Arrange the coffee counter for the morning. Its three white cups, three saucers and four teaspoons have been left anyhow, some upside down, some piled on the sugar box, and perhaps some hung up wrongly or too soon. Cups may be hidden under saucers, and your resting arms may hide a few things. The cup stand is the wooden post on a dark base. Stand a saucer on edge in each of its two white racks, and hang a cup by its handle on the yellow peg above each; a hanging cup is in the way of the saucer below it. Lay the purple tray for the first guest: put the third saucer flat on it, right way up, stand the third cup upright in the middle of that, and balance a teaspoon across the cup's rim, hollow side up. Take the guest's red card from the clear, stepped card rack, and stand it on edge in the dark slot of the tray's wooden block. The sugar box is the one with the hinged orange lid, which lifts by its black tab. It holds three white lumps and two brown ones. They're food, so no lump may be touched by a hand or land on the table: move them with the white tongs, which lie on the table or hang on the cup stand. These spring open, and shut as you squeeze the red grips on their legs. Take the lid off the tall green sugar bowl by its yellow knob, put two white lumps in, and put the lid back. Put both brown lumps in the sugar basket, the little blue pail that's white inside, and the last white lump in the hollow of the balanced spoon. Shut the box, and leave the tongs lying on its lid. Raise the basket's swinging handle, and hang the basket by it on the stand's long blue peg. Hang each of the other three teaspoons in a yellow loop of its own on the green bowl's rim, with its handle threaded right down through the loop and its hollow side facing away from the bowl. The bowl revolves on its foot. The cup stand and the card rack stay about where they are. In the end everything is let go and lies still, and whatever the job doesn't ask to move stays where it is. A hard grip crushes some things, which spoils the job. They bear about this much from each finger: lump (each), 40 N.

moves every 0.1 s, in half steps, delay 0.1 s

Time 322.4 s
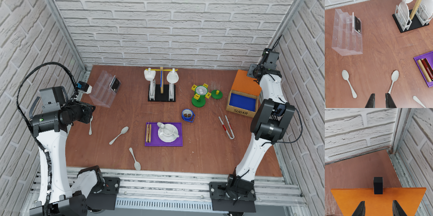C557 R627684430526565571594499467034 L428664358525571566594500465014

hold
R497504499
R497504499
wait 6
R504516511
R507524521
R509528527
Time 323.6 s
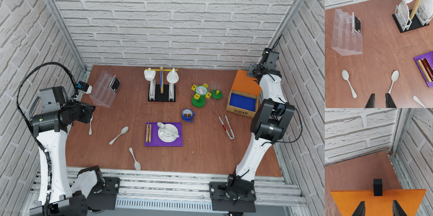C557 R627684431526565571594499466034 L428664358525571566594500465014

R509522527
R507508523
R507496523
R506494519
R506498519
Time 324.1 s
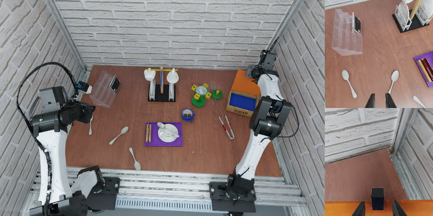C557 R629690435526566570594499466034 L428664358525571566594500465014

R506502517
R506502519
R504500513
R503498510
R499496504
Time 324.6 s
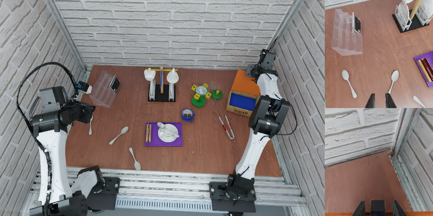C557 R630692438526566571594499466034 L428664358525571566594500465014

R499494504
R501494504
R501494504
R501494504
R499496504
R499496503
R501498502501500502495
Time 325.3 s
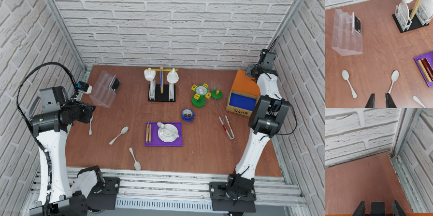C557 R630691438526565571594499466034 L428664358525571566594500465014

R500500500501500502495
R500500500499500503495
R499502498498500501495
R499502498498500501495
R499506496496500501495
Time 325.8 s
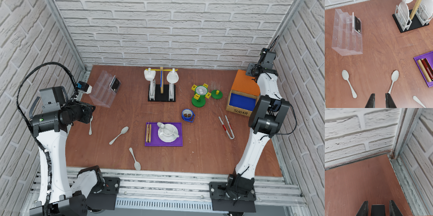C557 R630691439526565572594499466026 L428664358525571566594500465014

R499506496496500501495
R499506496498500501495
R497506497498500501495
R499506496498500501495
R499506496498500501495
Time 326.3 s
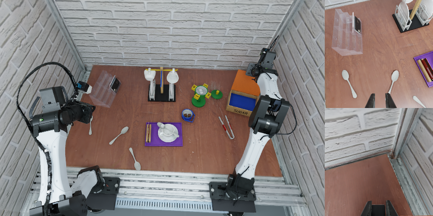C557 R630691439526565572594499466018 L428664358525571566594500465014

R499504496498500501495
R499504496498500501495
R499504496498500501495
R499504496498500501495
R499504496498500501495
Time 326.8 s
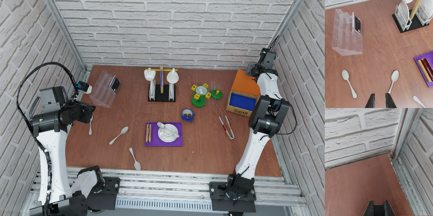C557 R630691439526565572594499467014 L428664358525571566594500465014

R499504496498500501509
R499504496
R499506496
R499504496
R499504496
R499504496
R499504496
R499504496
R499504496
R499504496
R499504496
R499504496
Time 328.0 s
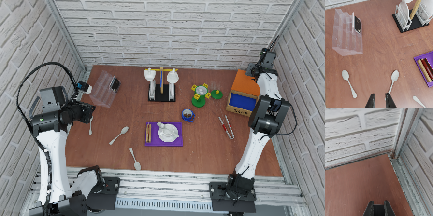C557 R630691439526565572594499467014 L428664358525571566594500465014

R499504496
R493494477500500500500
R487486458504500499500
R479476442508500498500
R480470437510502497500
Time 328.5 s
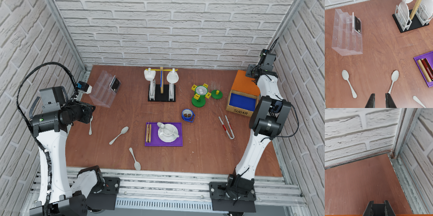C557 R629689435526563573594499467014 L428664358525571566594500465014

R480468443515502495500
R481468447519502494500
R481474447519502494500
R480478445517502494500
R483484447517504494500
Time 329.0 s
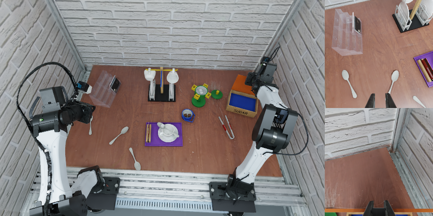C557 R623687420527558577595499468015 L428664358525571566594500465014

R482490449519504494500
R484494451521504493500
R485496454523504493500
R487500458523504493500
R488502462525504492500
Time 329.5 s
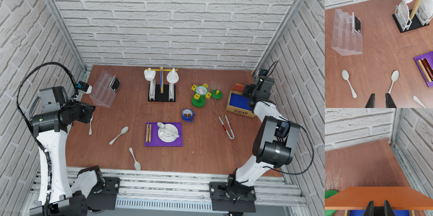C557 R618691406527553580595499468015 L428664358525571566594500465014

R490504468525504492500
R491502471529504491500
R496500480530504490500
R498492486534504489500
R501482496540504487500
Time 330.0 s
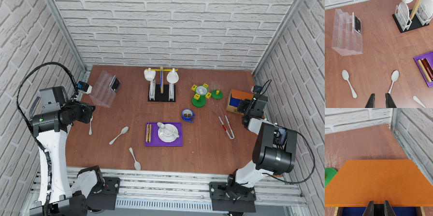C557 R614704393528552581595499468014 L428664358525571566594500465014

R501484502542504487500
R502494508536504488500
R503502510531504492500
R505494515529504493500
R506490517527502493500
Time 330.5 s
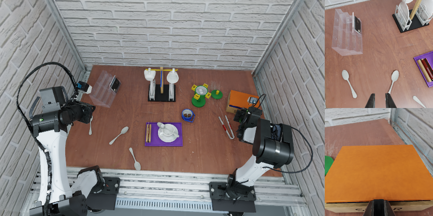C557 R612714388530545584594499467014 L428664358525571566594500465014

R506490517525502492500
R506494517523504493500
R506484519522504495500
R506482517520504496500
R506482517518502496500
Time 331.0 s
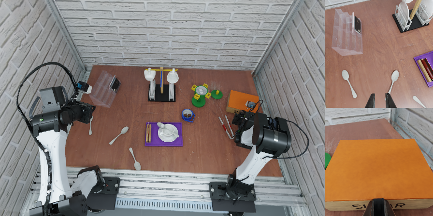C557 R612719387530541586594499467014 L428664358525571566594500465014

R505488515514502498500
R505494515512502498500
R505500515508502498500
R504506513506502498500
R504508513
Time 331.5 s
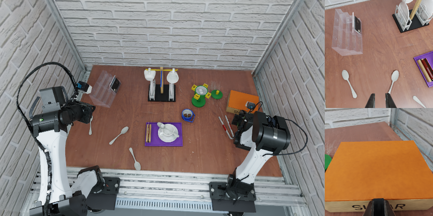C557 R612719387531537588594499467014 L428664358525571566594500465014

R504508513
R504506511
R504506511
R504506511
R504506511
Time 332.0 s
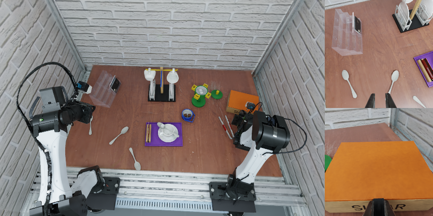C557 R612719387531536588594499467014 L428664358525571566594500465014

R504506511
R503502510
R502500508
R502498508501502502515
R502498508501502502515
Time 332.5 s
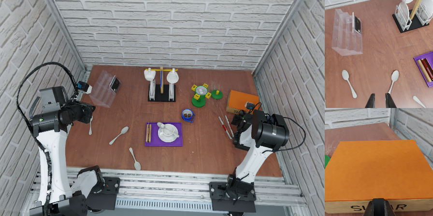C557 R613721388532536588594499467017 L428664358525571566594500465014

R502490508504502501510
R502472512511500496500
R500470513511498496500
R499472511511498496500
R499474511510498497500
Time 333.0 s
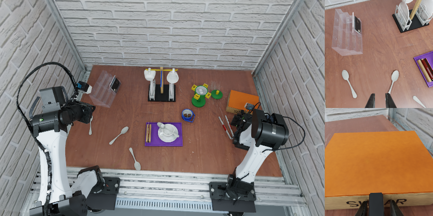C557 R613723387532540586594499465029 L428664358525571566594500465014

R499476509510498497500
R498482507508498498500
R499486504
R499486504
R499486504
R499486503
R499486504
R499486503
R499488503
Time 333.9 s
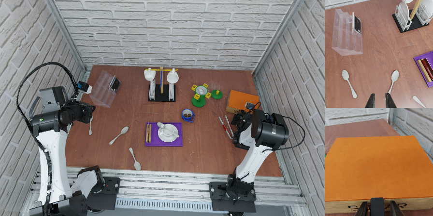C557 R613722388532538587594499466029 L428664358525571566594500465014

R499490503
R500494500
R500496500
hold
hold
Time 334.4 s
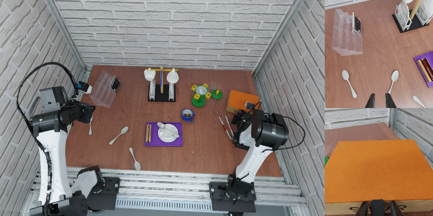C557 R613720389532535588594500466029 L428664358525571566594500465014

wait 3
R499504498
R499504498
R499506498
R499506498
R499508498
R499508498
R496504489
R493500479
R488496464
R484500451494500502500
